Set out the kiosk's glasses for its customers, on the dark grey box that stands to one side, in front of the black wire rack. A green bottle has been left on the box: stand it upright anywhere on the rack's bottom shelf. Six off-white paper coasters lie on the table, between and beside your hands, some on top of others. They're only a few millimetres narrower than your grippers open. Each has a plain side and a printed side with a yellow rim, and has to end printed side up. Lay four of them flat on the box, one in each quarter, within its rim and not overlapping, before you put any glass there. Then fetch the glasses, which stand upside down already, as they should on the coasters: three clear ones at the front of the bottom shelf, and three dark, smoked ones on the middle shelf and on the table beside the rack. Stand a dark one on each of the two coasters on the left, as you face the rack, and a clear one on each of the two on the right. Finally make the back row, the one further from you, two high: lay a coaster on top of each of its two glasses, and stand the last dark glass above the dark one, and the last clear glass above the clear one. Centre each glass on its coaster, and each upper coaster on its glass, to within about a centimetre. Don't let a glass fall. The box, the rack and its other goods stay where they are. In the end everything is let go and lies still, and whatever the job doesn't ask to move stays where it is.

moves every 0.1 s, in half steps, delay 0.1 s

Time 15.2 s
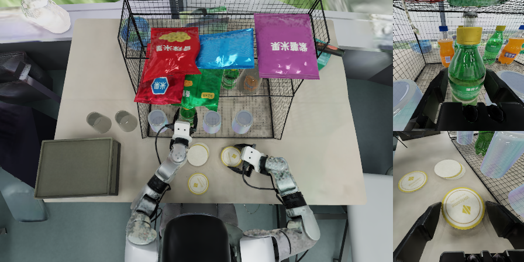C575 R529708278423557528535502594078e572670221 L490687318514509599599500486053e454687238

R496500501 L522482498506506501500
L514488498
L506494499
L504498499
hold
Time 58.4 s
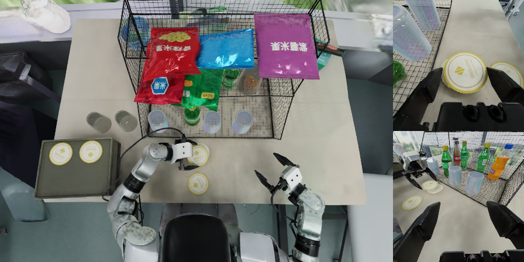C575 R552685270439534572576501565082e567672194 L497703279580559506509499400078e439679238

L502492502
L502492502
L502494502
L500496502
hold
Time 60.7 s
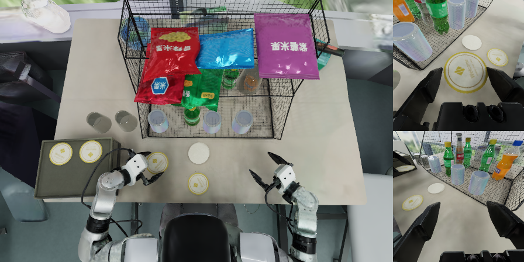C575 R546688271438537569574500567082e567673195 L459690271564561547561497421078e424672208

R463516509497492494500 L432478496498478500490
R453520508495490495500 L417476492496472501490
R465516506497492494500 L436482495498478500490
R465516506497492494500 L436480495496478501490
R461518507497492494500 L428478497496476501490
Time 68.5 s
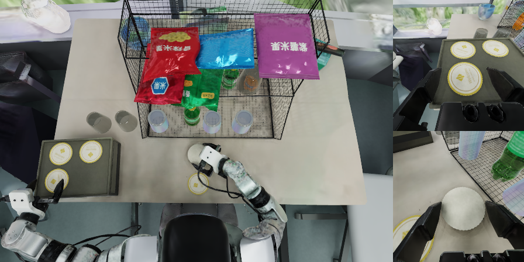C575 R498707281431560540550499587078e556684229 L379681257499547588600500501081e421664202

R493482497 L502494500
R496488499
R496490501
R496492501
R496492501
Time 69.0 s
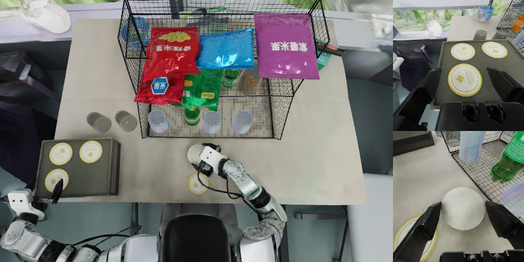C575 R498705280431560541550499587078e556684230 L379681257499546589600501501081e421664201

R494492501
R496494501
R498496500
hold
hold
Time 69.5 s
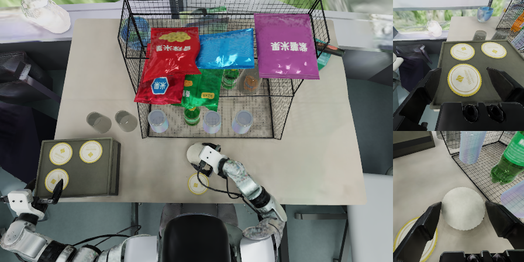C575 R497704280430558541549499587078e556684230 L379681257500546589600500500081e422665201

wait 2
R500494498496498509490 L527496513506508501500
R499486496491496518490 L555492525511516504500
R501484496488494523490 L575486535516522507500
R506492497488496514490 L556488527511516506500
R506490497488496514490 L556488529513518506500
R505488495487494519490 L562492529513518504500
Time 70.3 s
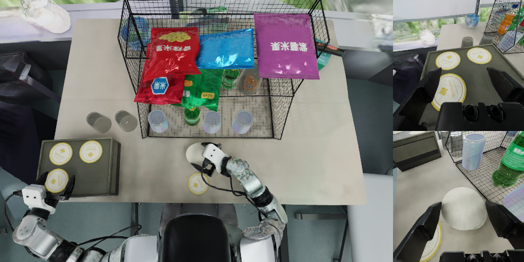C575 R497701280421552534545510588077e557684229 L391679262510539592599504487081e425670198

R505484495488494523490 L575490535515522505500
R506490497491496516490 L558488528513516506500
R503490495489496516490 L558490526513516504500
R503488495487494519490 L566492527515518503500
R505484495486494523490 L579488533517522505500
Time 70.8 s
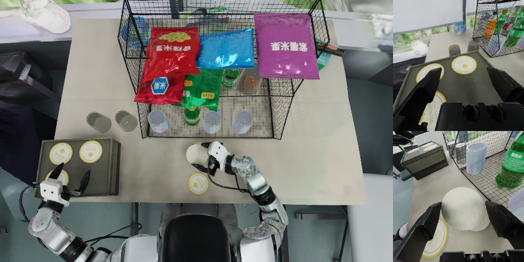C575 R497697279413542527539523589078e557684229 L404678268522531593596509474081e428674198

R504488497489496516490 L559490524513516506500
R503486495489496516490 L560492520513514506500
R503486493487494519490 L570494518517514503500
R503480495486492523490 L585492519519516505500
R502486498489496518490 L564492515515512503500
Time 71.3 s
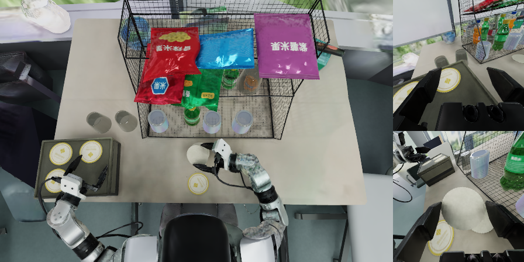C575 R497694277407531520531536588077e557684229 L419677272532522592592515464081e433679197

R502484498489496518490 L565492511515510503500
R501480496489494520490 L570496508517510503500
R503478493486492523490 L585498507519512505500
R501482496491494518490 L562498505513508506500
R501480496489496518490 L564498505513508504500
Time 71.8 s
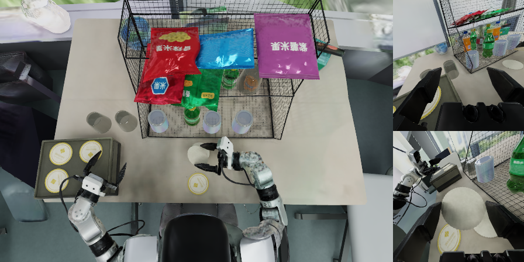C575 R498690276403519514521546586077e557684229 L434675274539511591589522459081e439684196

R499476494487494521490 L574500503515510503500
R501472494484494523490 L588500503517512503500
R501482496489494516490 L565498502513508504500
R501480494489494516490 L567498502515508503500
R499476494487494519490 L576498503517510503500
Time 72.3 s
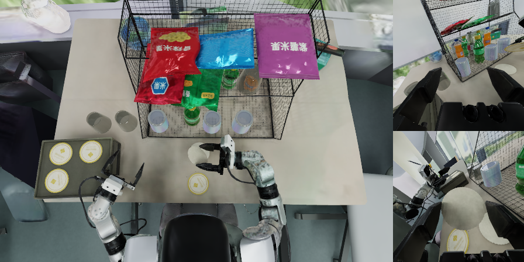C575 R498685275401507509512554583077e556684230 L447675274544503590586528457081e446687194

R501470492484494523490 L590498502519512503500
R501478494487496519490 L567496502515510503500
R501474492487494519490 L571494499517512503500
R499470492484492523490 L579492498523516502500
R498468490482492524490 L585490499524518500500
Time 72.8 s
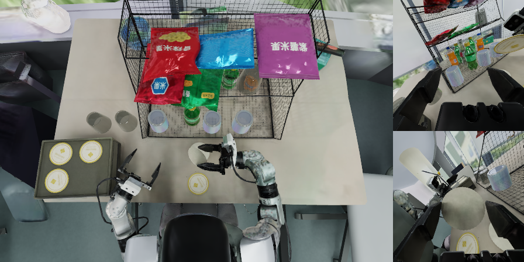C575 R497679274400493505500562578077e555684230 L462675274551494586581536454081e453689195

R500462490481490528490 L581486498528524499500
R500458488477488533490 L579478496532530498500
R500454488476488535490 L570474492534534496500
R498456488474488535490 L561474489533536494500
R498458490474486535490 L552472487533538492500
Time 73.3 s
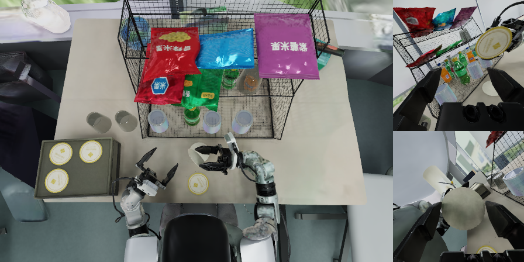C575 R497670271404471501479571568077e552686231 L476673273567477571571547447081e456692200

R498460490474486535490 L546470486533538492500
R499464492474486535490 L542470484533538492500
R499464492474486535490 L542470484533536492500
R499468492474484535490 L542470484533536492500
R498466490474484535490 L542470484531538492500
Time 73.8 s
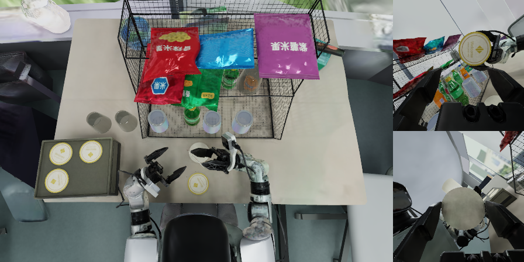C575 R496662270415447500455573551077e547688231 L483667271581461543558558443081e454693211

R499466492474484535490 L540472485531538494500
R499466492474484535490 L540472485531538492500
R501480494482488522490 L530482486521526494500
R501492494492492512490 L519490491509514496500
R499500496496496503490 L513494494504508497500
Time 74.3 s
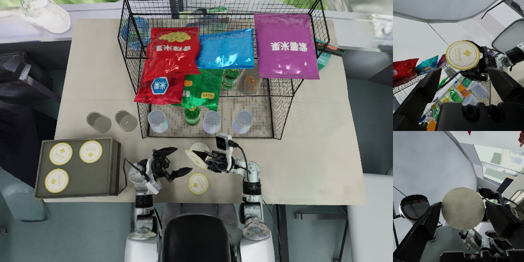C575 R496655269427432502437568538077e542689231 L488664269586454520549567444081e454693221

R497502496 L513492496504506497500
R497504496 L513492496504506497500
R499502496 L513490496504506497500
R497502496 L509494496
L506496499
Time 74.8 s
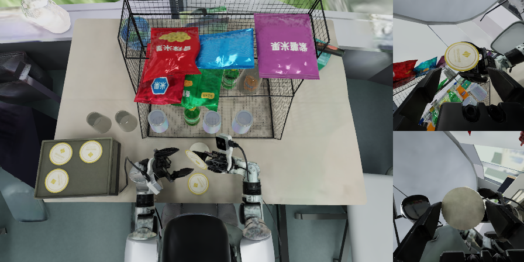C575 R496656269427431502437568537077e542689230 L489663269586453517548567443081e454693221

L504496499
hold
hold
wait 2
L512492510
L522482520
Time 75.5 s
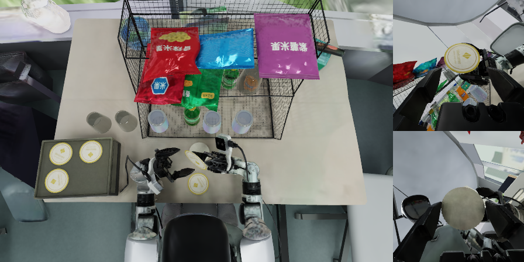C575 R496656269428431502436568536077e542689230 L490662269586452517548567444081e455693222

L529478515
L527478501
L525480491
L521480490
L515484493
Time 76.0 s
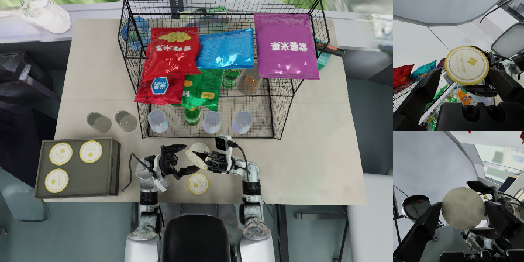C575 R496656269428431502436568536077e542689230 L496657270587453516547568444082e457693223

Re512498500 L511488494
Re512498500 L506494497
hold
L500500502500498498484
L500500502500498498484
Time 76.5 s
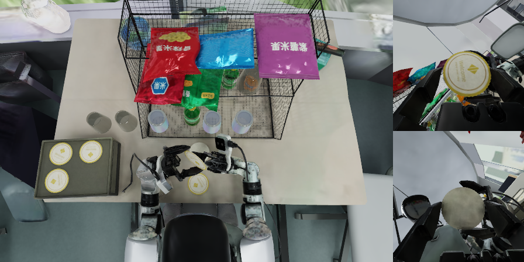C575 R496656269428431502436568536077e543689231 L497656269587453516547568444078e458693223

L498500502500498498489
L498500502500498498489
L498500502500498498489
hold
hold
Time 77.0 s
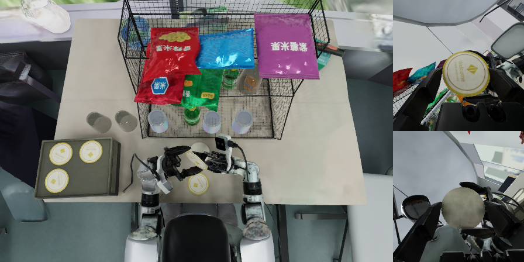C575 R496656269428431502436568536077e543689230 L497656269587453516548568444078e458693223

R500500500500500500514
R500500500500500500506
hold
L501504496
L501504496
